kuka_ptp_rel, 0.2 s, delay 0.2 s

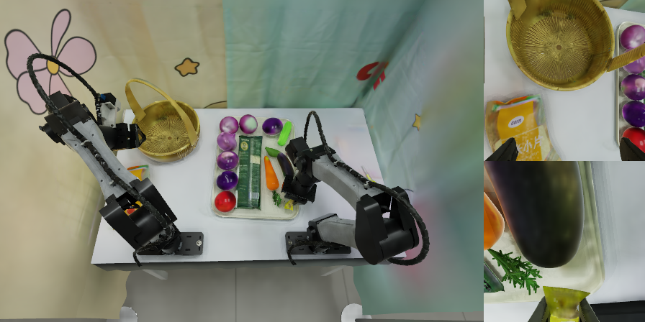R joints 20 68 36 -61 -10 38, 127 -151 57, -12 15 -98, -31 -94 -10, 25. L joints 41 74 77 -78 30 34, 239 330 245, 50 -22 -84, -1 -97 25, 85. Camera -199 30 902, 49 -2 -87, -1 -100 2

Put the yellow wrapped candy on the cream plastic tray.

R: PTP_REL {A1 -0.07, A2 0.72, A3 -1.15, A4 2.02, A5 -0.10, A6 0.12}
R: GRIP(18.5)
L: GRIP(84.0)
